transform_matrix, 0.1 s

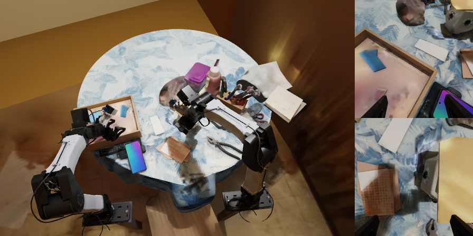R 340 -72 146, 25 21 -94, 73 -68 4, 93. L 357 251 148, 54 -56 -63, -70 -72 4, 74. Camera -139 -7 942, 54 -3 -84, -9 -100 -2
right matrix: 0.631 0.735 0.248 0.340 0.704 -0.677 0.213 -0.072 0.325 0.040 -0.945 0.146; gripper: 0.093
left matrix: 0.476 -0.697 0.536 0.357 -0.417 -0.716 -0.560 0.251 0.774 0.042 -0.631 0.148; gripper: 0.074

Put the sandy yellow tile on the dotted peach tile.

right matrix: 0.650 0.742 0.163 0.361 0.721 -0.670 0.178 -0.092 0.241 0.002 -0.970 0.156; gripper: 0.095
left matrix: 0.476 -0.697 0.537 0.357 -0.417 -0.716 -0.560 0.251 0.774 0.042 -0.632 0.148; gripper: 0.073
